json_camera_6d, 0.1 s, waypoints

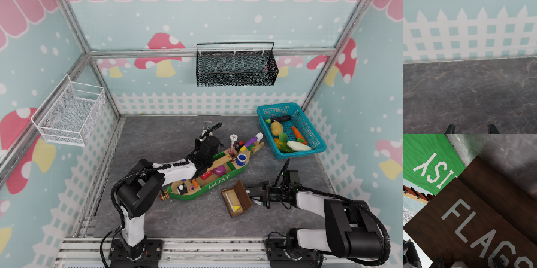R 204 256 827, -92 6 38, 9 100 5, 36. L 25 5 904, 4 -56 82, 100 7 0, 24. Camera 886, 0 -63 -78
{"right": {"position": [0.204, 0.256, 0.827], "rotation": [0.373, -0.077, 0.925, 0.087, 0.995, 0.048], "gripper": 0.036}, "left": {"position": [0.025, 0.005, 0.904], "rotation": [0.053, -0.823, -0.565, 0.998, 0.067, -0.003], "gripper": 0.024}}

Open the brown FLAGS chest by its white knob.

{"right": {"position": [0.210, 0.251, 0.824], "rotation": [0.369, -0.110, 0.923, 0.092, 0.992, 0.082], "gripper": 0.037}, "left": {"position": [0.026, 0.004, 0.904], "rotation": [0.053, -0.823, -0.566, 0.998, 0.067, -0.005], "gripper": 0.024}}
